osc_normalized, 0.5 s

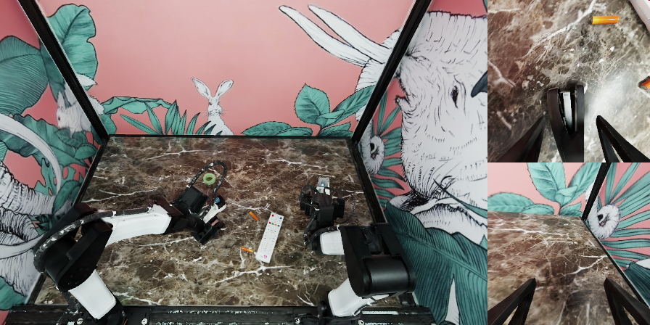R 376 -340 91, 86 -33 -38, -28 -94 20, 93. L 282 59 34, 29 -34 -90, -76 -65 0, 68. Camera -122 -56 882, 63 0 -77, 0 -100 1

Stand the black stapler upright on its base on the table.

[0.000, 0.000, 0.000, 0.000, 0.000, 0.000, -1.00, -0.002, 0.003, -0.003, 0.000, 0.000, 0.000, -0.48]
